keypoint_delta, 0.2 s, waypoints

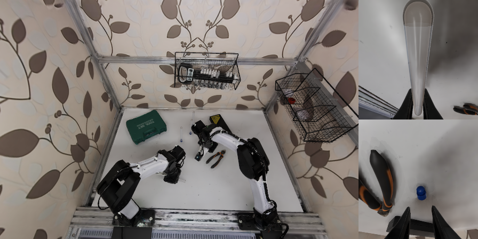R 169 880 476, 16 97 18, -78 1 63, 31. L -28 878 287, 21 98 -6, 29 0 96, 14. Camera 918, -1 78 63, 100 1 0

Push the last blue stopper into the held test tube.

R500506493500500509484500503 L500501499496499487504499514
